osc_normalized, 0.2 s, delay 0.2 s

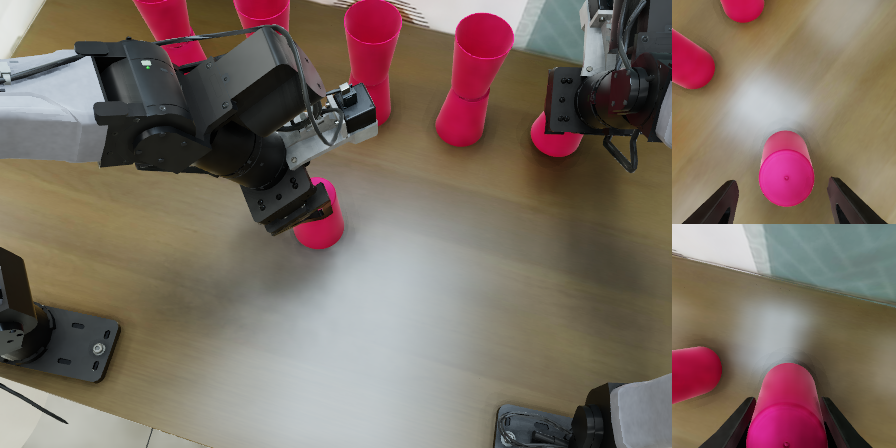R 373 -242 80, 52 10 -85, 17 -98 -1, 50. L 197 28 107, 27 -40 -88, -82 -57 1, 64. Camera -96 -68 705, 39 9 -92, 21 -98 -1

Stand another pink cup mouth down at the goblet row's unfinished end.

[-0.006, -0.001, -0.030, -0.005, 0.021, 0.001, -0.04, 0.009, -0.026, -0.091, -0.005, -0.001, -0.003, -0.38]
